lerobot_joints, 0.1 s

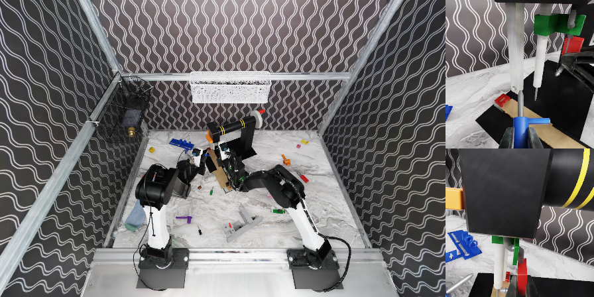R joints 42 137 79 59 18 -7, 496 81 136, 91 42 1, 41 -90 12, 6. L joints -11 115 38 67 15 3, 460 167 98, 88 -44 -18, -45 -89 0, 13. Camera -125 62 900, 63 0 -78, 0 -100 0
{"right_j1.pos": 42.5, "right_j2.pos": 136.7, "right_j3.pos": 78.5, "right_j4.pos": 58.7, "right_j5.pos": 17.8, "right_j6.pos": -7.3, "right_grip.pos": 6, "left_j1.pos": -11.5, "left_j2.pos": 115.1, "left_j3.pos": 38.1, "left_j4.pos": 66.6, "left_j5.pos": 15.1, "left_j6.pos": 2.6, "left_grip.pos": 14}

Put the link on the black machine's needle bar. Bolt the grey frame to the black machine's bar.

{"right_j1.pos": 43.1, "right_j2.pos": 137.2, "right_j3.pos": 78.3, "right_j4.pos": 61.1, "right_j5.pos": 17.5, "right_j6.pos": -11.8, "right_grip.pos": 22, "left_j1.pos": -11.5, "left_j2.pos": 115.1, "left_j3.pos": 38.1, "left_j4.pos": 66.6, "left_j5.pos": 15.1, "left_j6.pos": 2.6, "left_grip.pos": 0}
